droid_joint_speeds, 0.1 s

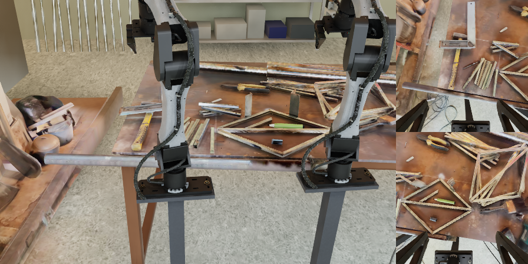R joints -13 77 99 -84 -6 -12, 275 -275 315, 48 0 -88, 1 -100 1, 93. L joints 13 77 99 -83 6 11, 276 279 317, 49 1 -87, 2 -100 0, 93. Camera -933 259 710, 87 -8 -49, -10 -100 0

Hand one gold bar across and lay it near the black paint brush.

[0.00, 0.00, 0.00, 0.00, 0.00, 0.00, 0.00, -0.15, -0.16, -0.36, 0.41, -0.15, -0.21, 0.00]
